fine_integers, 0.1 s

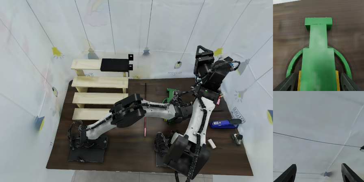R 350 -302 353, 99 10 -5, -3 -23 -97, 75. L 238 -234 29, 70 -4 -71, -8 -100 -2, 76. Camera -166 -42 855, 51 3 -86, 6 -100 0
35029,-30235,35283,-14580,10435,-12799,7520,23752,-23414,2919,28888,-1313,11917,7597

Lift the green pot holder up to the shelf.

35039,-30240,35269,-14582,10438,-12796,7398,24060,-23591,2427,28758,-1212,11856,7032
